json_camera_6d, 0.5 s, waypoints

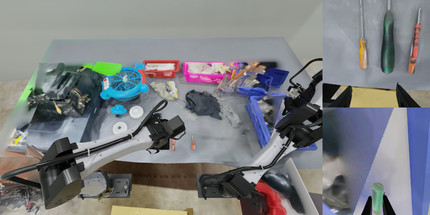R 627 31 730, 5 54 84, 97 18 -17, 13. L -22 160 658, -5 32 95, 100 3 4, 60. Camera 747, -1 -49 -87
{"right": {"position": [0.627, 0.031, 0.730], "rotation": [0.242, -0.821, 0.516, 0.969, 0.178, -0.172], "gripper": 0.013}, "left": {"position": [-0.022, 0.160, 0.658], "rotation": [0.015, -0.947, 0.320, 0.999, 0.030, 0.041], "gripper": 0.060}}

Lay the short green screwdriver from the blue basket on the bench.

{"right": {"position": [0.622, 0.018, 0.709], "rotation": [0.200, -0.852, 0.485, 0.976, 0.130, -0.174], "gripper": 0.000}, "left": {"position": [-0.017, 0.153, 0.648], "rotation": [-0.004, -0.951, 0.311, 1.000, -0.001, 0.010], "gripper": 0.060}}
